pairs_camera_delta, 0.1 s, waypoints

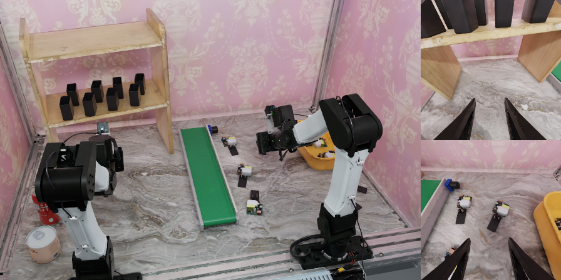R 196 7 1318, -20 5 98, 97 -14 21, 64. L -321 38 1179, -22 -30 93, 98 -5 21, 49. Camera 852, 0 -81 -58

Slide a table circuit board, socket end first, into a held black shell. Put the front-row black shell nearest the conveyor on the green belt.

R: position x=-19 y=-1 z=+14 rotation rx=-9.1 ry=+2.7 rz=-1.2 grip=-1 | L: position x=+21 y=-34 z=-11 rotation rx=-1.6 ry=+0.4 rz=-0.9 grip=-1
